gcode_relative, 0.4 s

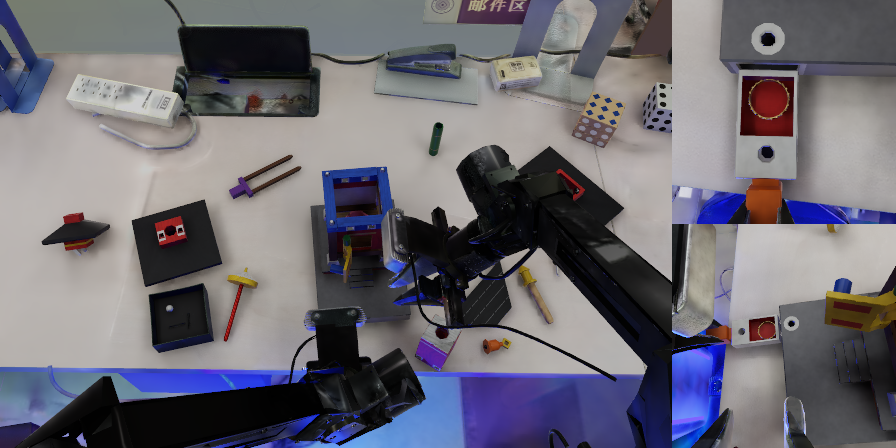R 311 -79 119, -14 67 -73, 98 1 -17, 24. L 235 4 24, 52 4 -85, 7 -100 0, 15. Camera 0 -2 862, 48 1 -88, -1 -100 -1

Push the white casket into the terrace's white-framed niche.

T1 G91 G1 X0.0 Y0.0 Z0.0 A0.0 B0.0 C0.0 S23.0
T2 G91 G1 X7.9 Y1.8 Z-0.3 A0.0 B0.0 C0.0 S0.0
